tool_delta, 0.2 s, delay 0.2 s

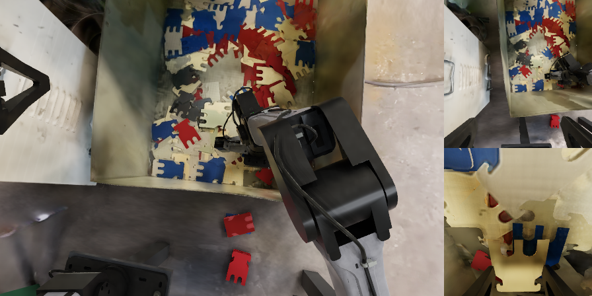R 45 724 109, 3 100 -8, 13 7 99, 53. L -240 212 110, 10 89 44, 99 -3 -16, 92. Camera 803, -8 98 17, 100 8 0

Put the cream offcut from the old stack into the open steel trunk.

R508519508492504502495 L500500500
